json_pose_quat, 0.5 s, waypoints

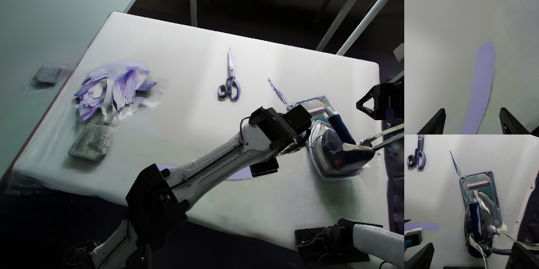R 275 -353 296, 44 2 -90, -1 -100 -3, 95. L 233 -117 91, 6 -11 -99, -99 -13 -5, 65. Camera 68 54 701, 39 -3 -92, -9 -100 0
{"right": {"position": [0.275, -0.353, 0.296], "rotation": [0.011, -0.975, 0.007, -0.224], "gripper": 0.095}, "left": {"position": [0.233, -0.117, 0.091], "rotation": [0.021, 0.749, -0.659, 0.062], "gripper": 0.065}}

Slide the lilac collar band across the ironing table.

{"left": {"position": [0.222, -0.128, 0.076], "rotation": [0.020, 0.723, -0.690, 0.022], "gripper": 0.064}}
